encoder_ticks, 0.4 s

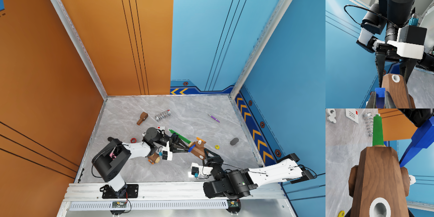R joints 100 42 36 -64 71 -11, 136 -160 199, 91 27 -30, 33 -7 94, 52. L joints -44 96 41 74 72 45, 144 -59 245, -46 -89 9, -45 14 -88, 12. Camera -113 53 892, 63 0 -78, -1 -100 -2
3189,2528,2460,1322,2857,1927,52,1543,3144,2512,2886,2869,2556,12

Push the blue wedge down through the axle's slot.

3187,2526,2460,1334,2849,1916,12,1539,3130,2520,2903,2873,2548,0
